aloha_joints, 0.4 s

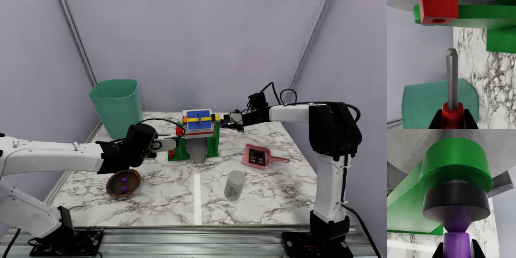R joints 16 119 86 -15 -50 -81, 463 -142 137, 24 85 -47, 80 10 59, 23. L joints -53 82 45 7 -42 65, 326 161 182, 93 -10 -36, -36 -1 -93, 18. Camera -176 7 636, 77 -1 -64, 0 -100 1
[-0.916, 1.425, 0.782, 0.119, -0.727, 1.141, 0.19, 0.274, 2.073, 1.508, -0.256, -0.866, -1.412, 0.24]

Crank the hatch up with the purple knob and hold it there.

[-0.933, 1.481, 0.845, 0.125, -0.748, 1.118, 0.00, 0.277, 2.091, 1.483, -0.302, -0.817, -1.407, 0.19]
